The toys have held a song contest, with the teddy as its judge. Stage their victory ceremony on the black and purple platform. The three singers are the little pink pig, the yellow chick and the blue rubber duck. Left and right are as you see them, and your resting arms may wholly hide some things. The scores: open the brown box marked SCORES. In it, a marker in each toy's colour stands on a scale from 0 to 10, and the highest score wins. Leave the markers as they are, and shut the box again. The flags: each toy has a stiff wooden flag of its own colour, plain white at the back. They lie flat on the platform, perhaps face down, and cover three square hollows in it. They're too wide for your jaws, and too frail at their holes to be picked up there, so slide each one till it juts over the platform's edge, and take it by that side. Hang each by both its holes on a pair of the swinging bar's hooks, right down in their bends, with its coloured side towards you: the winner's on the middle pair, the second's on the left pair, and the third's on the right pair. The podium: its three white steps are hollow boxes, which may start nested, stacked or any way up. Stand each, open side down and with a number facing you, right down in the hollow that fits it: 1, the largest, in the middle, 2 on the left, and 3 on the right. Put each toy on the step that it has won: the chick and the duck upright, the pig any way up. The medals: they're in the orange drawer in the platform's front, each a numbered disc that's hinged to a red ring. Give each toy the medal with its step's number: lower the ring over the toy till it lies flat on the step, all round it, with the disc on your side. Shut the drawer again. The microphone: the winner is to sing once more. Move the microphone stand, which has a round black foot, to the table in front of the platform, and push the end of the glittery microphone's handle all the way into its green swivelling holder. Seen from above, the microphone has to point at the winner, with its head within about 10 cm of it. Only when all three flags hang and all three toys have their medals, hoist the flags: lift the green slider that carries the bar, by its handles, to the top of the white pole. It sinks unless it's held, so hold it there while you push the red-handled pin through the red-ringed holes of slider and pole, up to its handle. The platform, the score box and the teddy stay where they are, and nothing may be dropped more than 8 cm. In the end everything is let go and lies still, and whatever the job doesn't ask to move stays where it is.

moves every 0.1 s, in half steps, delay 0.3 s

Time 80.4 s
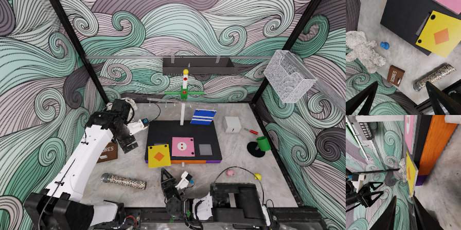C550 R488676309462507592499600491036 L449647337496594535552532421096

R490536513500498489500 L500510494494498500500
R490534510500498489500 L500510494494498500500
R492528506501498490500 L500510494494498500500
R493524502501498490500 L500510494494498500500
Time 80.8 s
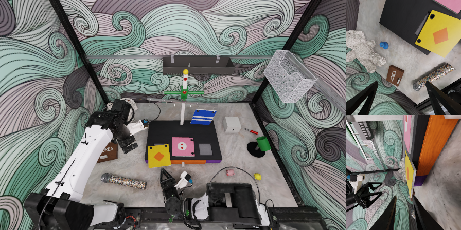C550 R487677310462507592498600492036 L449647337496594534552531420096

R494524500500498489500 L500510494494498500500
R494522500500498489500 L500508494
R494522500500498489500 L500508497
R494524500500498489500 L500508497
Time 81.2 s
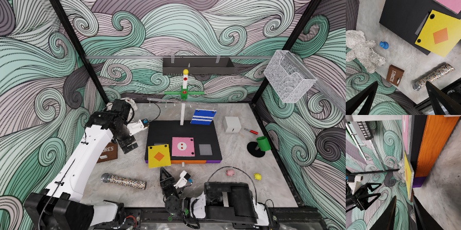C550 R487678311462506592498600492036 L449647336496594534552531421096

R496524499500498489500 L500508500
R496524499500498489500 L500506500
R496524499500498489500 L500506500
R497524500500498489500 L500506500
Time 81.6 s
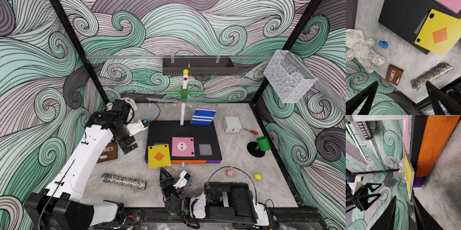C550 R487678311462506592498600492036 L449648336496594533553530421096

R496524499500498489500 L500506500
R497522500500498489500 L500506500
R497520500500498489500 L500506500
R497520500498498490500 L500504500
R497520500498498490500
R497520500498498490500
R497520500498498490500
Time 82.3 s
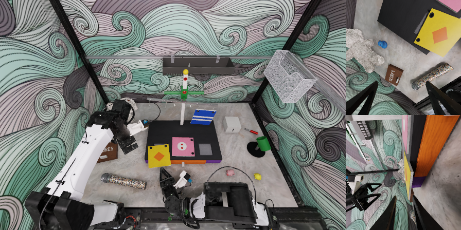C550 R486679311462507592499600492036 L449648336495595532553530420096

R497520500500498492500
R497518500500498492500
R497516500500498492500
R497512500500498494500
R497512500500498494500
R499512501500498494500
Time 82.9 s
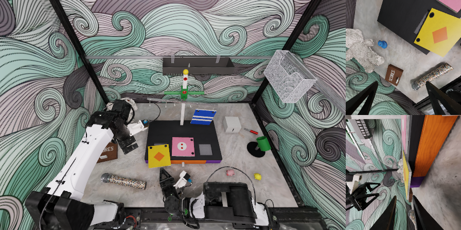C550 R486680311462507592500600492036 L449648336495595532553529420096

R499512501500498494500
R500512500500500494500
R500512500500500494500
R500512500500500494500
R500512500500500494500
R500512500500500494500
R500512500500500494500
R496512510500500494500
R492510520
R488508530
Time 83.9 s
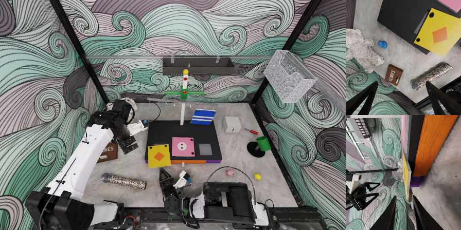C550 R486680311461507592500600492036 L449648336495595532553529420096

R488506533
R491506521
R490506516501496496500
R489506514501494496500
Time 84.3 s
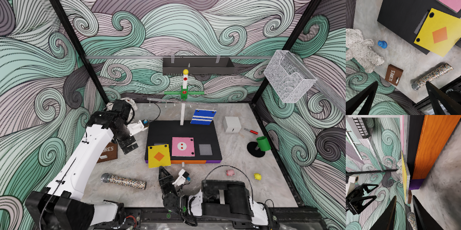C550 R485681315463508592501600492036 L449648336495595532553529420096

R488504516
R490500513
R490498510
R490498510
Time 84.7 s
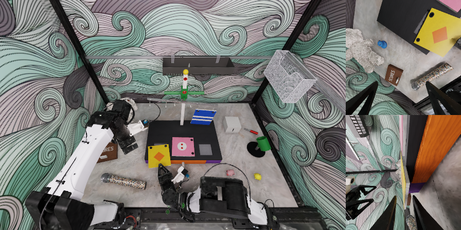C550 R484682318462509592503600492036 L449648336495595532553529420096

R490500516
R492500517
R493500510501498501476
R494498503501498501476
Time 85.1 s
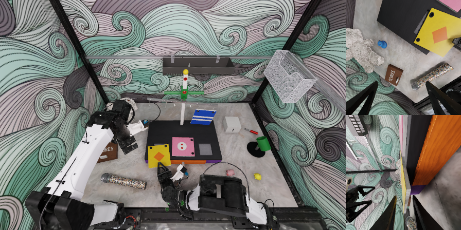C550 R483682320461509592503600492036 L449648336495595532553529420096

R496498499500498503487
R496494499
R496494499
R496494499
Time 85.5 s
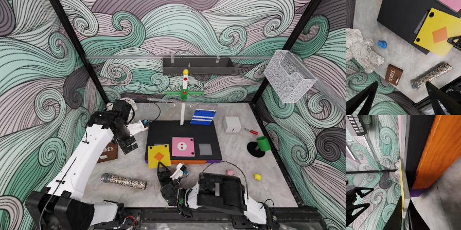C550 R483683322462509592504600492012 L449648336495595532553529420096

R496494499
R496494499
R496494499
R497494500
R497496500
R500496500
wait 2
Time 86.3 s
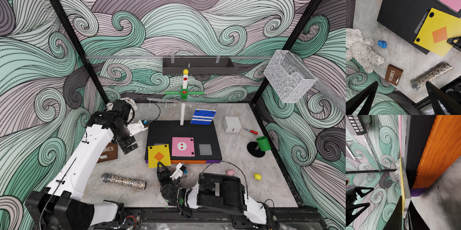C550 R482683322461509592503600492012 L449648336495595532553529420096

hold
R500494500
R500490500
R500486500500500500495
R501482501500500500495
R501470501500500500492
R501460501499500499495
R503452500
R503448500
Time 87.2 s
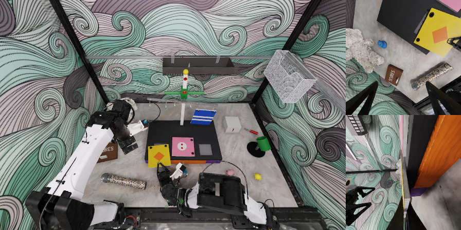C550 R482682322461508592502600493006 L449648336495595532553529420096

R504452501
R506462500
R506478500
R506484500
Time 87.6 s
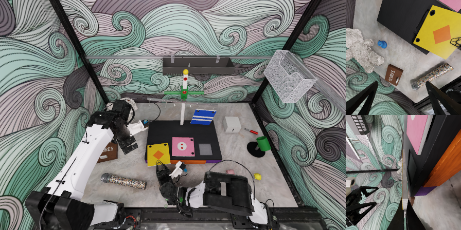C550 R481676322460508591503600492005 L449648336495595532553529420096

R504484501
R504482501
R504480501
R504480501
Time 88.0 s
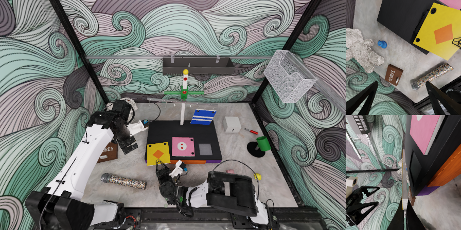C550 R482675322461509591504600492005 L449648336495595532553529420096

R504480501
R504480501
R504480501
R504480501
R504488501
R504498501
R504504501
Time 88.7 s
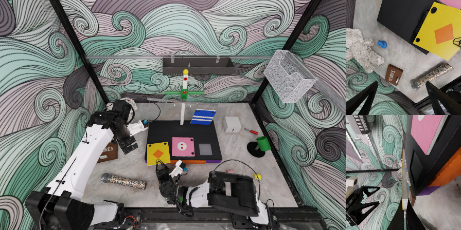C550 R482673322460509591504600492005 L449648336495595532553529420096

R506504500
R506504500
R506504500
R503504500
R503504500
R503502500
R503502500
R503502500
R529466513506504503497
R554428524513508507497
R573394536517510511497
R573370539523510516497
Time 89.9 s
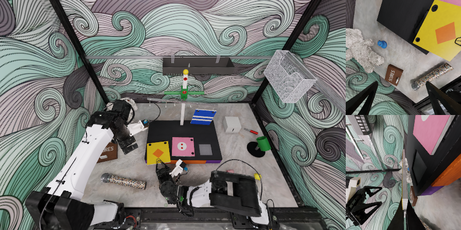C550 R482672322461509591503600492005 L449648336495595532553529420096

R570370536524508515497
R570378534524508512497
R570384534523508508497
R569384532523508508497
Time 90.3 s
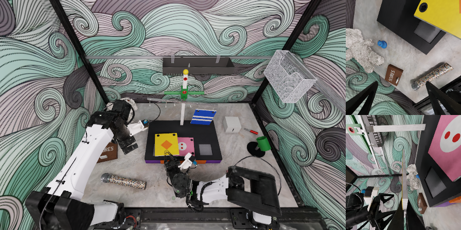C550 R494657328467500594497600499005 L449648336495595532553529420096

R564390531521506507497
R557400530520504505497
R533438529514500500497
R506474525508498494497
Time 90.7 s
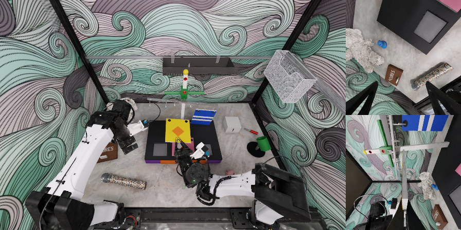C550 R507638335475488596489599510005 L449648336495595532553529420096

R488502522504494490497
R479508513503492491497
R478508515503494491497
R476508516501494493497
